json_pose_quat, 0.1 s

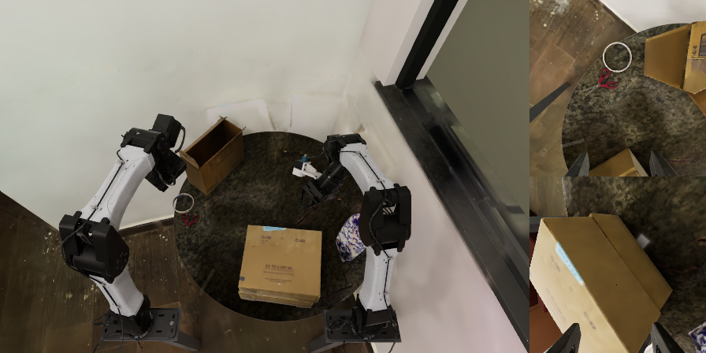R 325 -163 238, -32 49 -81, 50 -64 -59, 56. L 368 246 308, 21 7 -98, 78 -61 12, 48. Camera -116 -15 1114, 53 -2 -85, 0 -100 2
{"right": {"position": [0.325, -0.163, 0.238], "rotation": [0.299, -0.903, -0.300, 0.076], "gripper": 0.056}, "left": {"position": [0.368, 0.246, 0.308], "rotation": [0.015, 0.891, 0.441, 0.108], "gripper": 0.048}}

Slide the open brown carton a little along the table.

{"done": true}
